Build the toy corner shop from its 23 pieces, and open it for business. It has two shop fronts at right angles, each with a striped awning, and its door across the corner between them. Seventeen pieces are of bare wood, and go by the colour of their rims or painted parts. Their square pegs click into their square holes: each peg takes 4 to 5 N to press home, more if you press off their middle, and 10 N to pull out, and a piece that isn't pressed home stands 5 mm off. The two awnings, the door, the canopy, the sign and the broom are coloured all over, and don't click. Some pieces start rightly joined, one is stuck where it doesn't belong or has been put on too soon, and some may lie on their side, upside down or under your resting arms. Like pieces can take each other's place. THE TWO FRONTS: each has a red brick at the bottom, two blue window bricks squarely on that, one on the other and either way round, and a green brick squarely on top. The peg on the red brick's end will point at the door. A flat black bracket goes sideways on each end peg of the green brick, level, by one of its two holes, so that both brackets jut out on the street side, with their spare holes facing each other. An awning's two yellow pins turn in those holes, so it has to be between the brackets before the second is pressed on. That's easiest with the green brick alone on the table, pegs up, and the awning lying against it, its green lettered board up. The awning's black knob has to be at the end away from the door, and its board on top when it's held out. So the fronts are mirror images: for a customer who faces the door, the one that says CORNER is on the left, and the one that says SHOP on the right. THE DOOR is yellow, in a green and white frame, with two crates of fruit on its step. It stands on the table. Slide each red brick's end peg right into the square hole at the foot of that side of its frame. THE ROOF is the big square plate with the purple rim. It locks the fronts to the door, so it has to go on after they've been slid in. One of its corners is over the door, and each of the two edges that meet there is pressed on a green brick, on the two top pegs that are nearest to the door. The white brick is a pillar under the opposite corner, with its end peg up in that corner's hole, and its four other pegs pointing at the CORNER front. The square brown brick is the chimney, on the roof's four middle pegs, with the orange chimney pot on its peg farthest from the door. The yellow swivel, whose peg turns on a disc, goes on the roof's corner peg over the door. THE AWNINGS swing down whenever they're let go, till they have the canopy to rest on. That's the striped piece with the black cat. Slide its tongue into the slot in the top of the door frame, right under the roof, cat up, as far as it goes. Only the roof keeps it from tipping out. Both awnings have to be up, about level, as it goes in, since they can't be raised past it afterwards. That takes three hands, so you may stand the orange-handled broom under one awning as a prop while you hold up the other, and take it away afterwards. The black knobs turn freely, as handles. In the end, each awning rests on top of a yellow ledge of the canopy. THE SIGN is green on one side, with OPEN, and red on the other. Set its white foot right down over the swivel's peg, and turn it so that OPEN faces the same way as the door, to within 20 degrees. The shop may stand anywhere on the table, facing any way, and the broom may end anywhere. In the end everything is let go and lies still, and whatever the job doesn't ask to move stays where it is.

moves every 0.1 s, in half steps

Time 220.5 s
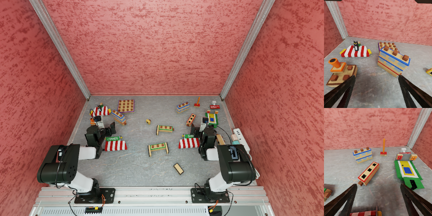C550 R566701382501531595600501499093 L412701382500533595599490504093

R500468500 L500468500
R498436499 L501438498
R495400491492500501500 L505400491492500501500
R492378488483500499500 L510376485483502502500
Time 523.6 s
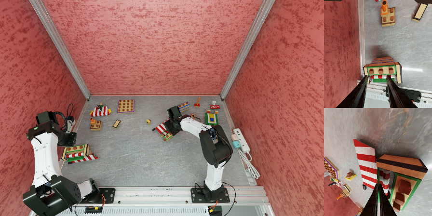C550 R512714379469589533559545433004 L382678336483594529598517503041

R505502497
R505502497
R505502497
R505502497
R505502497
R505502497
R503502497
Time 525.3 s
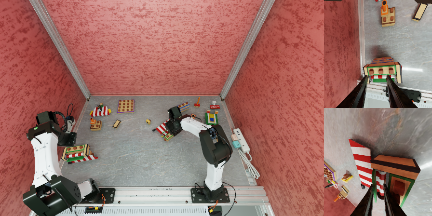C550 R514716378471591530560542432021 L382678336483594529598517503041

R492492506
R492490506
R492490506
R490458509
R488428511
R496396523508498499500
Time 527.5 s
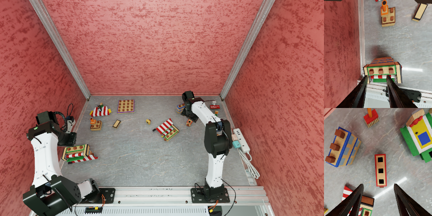C550 R554703396518593532583503444065 L382678336483594529598517503041

R525500529507492485500
R516496531509494489500
R507496532511494493500
R502494533513496497500
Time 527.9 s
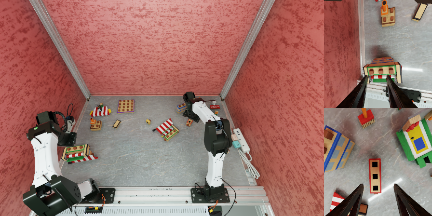C550 R557706397523593530584497446065 L382678336483594529598517503041

R497494534514498499500
R496498533514498499500
R496500533513498500500
R496496530513498500500
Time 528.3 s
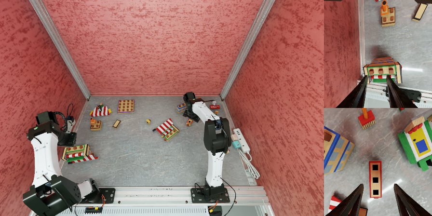C550 R558708399523592530585496447065 L382678336483594529598517503041

R495492525513500500500
R494488523514500502500
R492488522513500500500
R493488520512500502500
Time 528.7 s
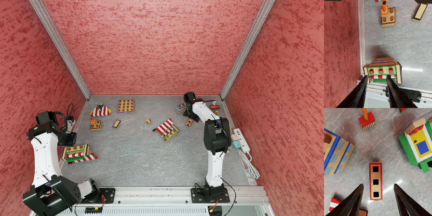C550 R558708399523592531585497447065 L382678336483594529598517503041

R493490518512500502500
R493490518512500502500
R492490519512500502500
R492490516510500501500
R492490516510500501500
R492490516510500501500
R492490516510500501500
R492490516510500501500
R492490516510500501500
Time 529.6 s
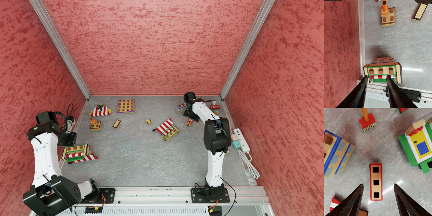C550 R558708400523592532584498447065 L382678336483594529598517503041

R493490515510500501500
R495492512507500501500
R496494507
R497496503
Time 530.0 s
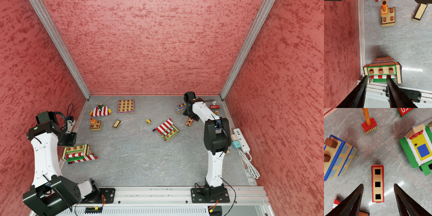C550 R558707402523591535584499446065 L382678336483594529598517503041

R496496502
R496496502
R496496502
R497496500
R497496500
R496496502
R497496500
R497496500
R497496500
R499512504
R501526508
R502536507
R502542507
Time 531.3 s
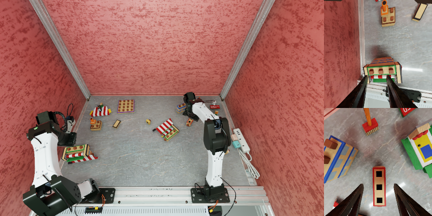C550 R558709403523590536584500446065 L382678336483594529598517503041

R502538507
R504530508
R505524507
R506522505
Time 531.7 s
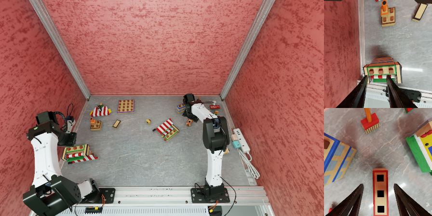C550 R558713404523590536584500446065 L382678336483594529598517503041

R507526504
R507528504
R504524501
R503518500
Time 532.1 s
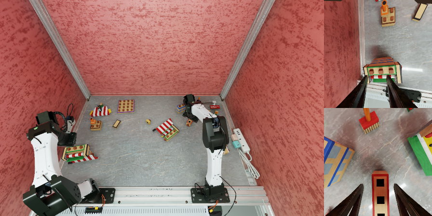C550 R559715405523590536584500446065 L382678336483594529598517503041

R503514497
R503512497
R503512497
R503510497
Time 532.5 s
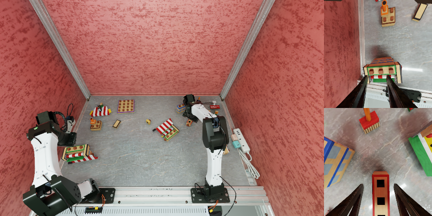C550 R559715405523590537584500446065 L382678336483594529598517503041

R503512497
R503510497
R503510497
R503510497
R503510497
R503510497
R503510497
R501508496
R498506496
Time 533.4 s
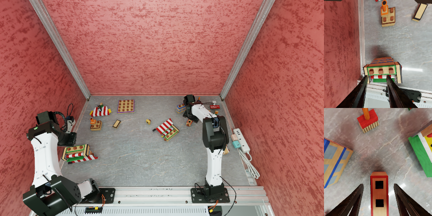C550 R559716405523590536584499446065 L382678336483594529598517503041

R497504497
R497502497
hold
hold
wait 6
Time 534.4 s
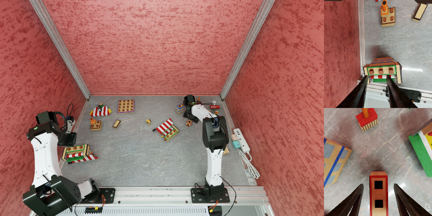C550 R559717404523591535584499446065 L382678336483594529598517503041

R497498500502500501460
R497498500502500501460
R497498500502500501471
R496498502502500501487
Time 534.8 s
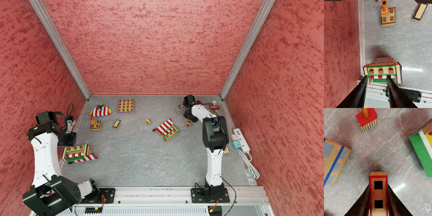C550 R560717404523591535584499446031 L382678336483594529598517503041

R496496502502500501487
R496496502502500501487
R497496500
R499496502
R497498500
R496498502
R496496502
R496496502
R499496502
R499498502
R496496502
R496496502
R496498502
R499496502
R499496502
R496466505 L517498517510496498500
R496438507 L533494535519490495500
R496432507 L533494535521490497500
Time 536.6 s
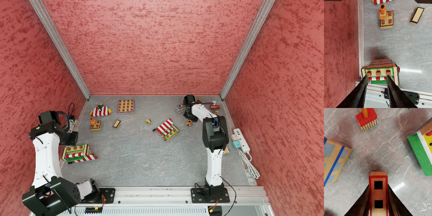C550 R559715405523591535584499447031 L384678338483593532599516504041

R483412512508500506490 L539490540526486493507
R471406504512500510490 L543488546532482490507
R463396501515502513490 L550486552533482488500
R446384499525504520490 L556484552535482483500
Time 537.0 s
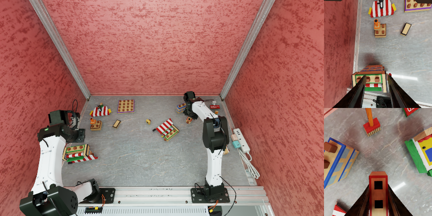C550 R557709405521591536585501447031 L392677344485589542599512511047

R430376499534504528490 L557480553538480479500
R426380498535506529490 L554480548536480478500
R424392491536506532490 L559476544536482475507
R422404490536506535490 L562474544536482473507
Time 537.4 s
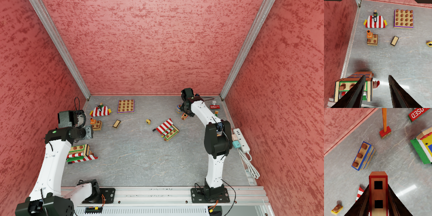C550 R547696404511587547583518447031 L402675350490583555598500518051

R429418488532506534490 L559476539533484473500
R428410490533506538490 L561474536533486470500
R425402490536504541490 L564472532531486466500
R431404489535504539490 L559472529530488467500
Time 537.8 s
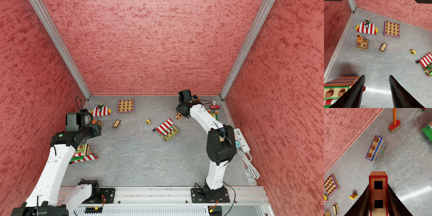C550 R537690400500583556579535449031 L413673354498576565597485521053

R428400484535502542490 L562470526529488465506
R426398483535502545490 L565470522528490463506
R433406481531502541490 L560470521525492464500
R431402476531500544490 L563468518524492462500
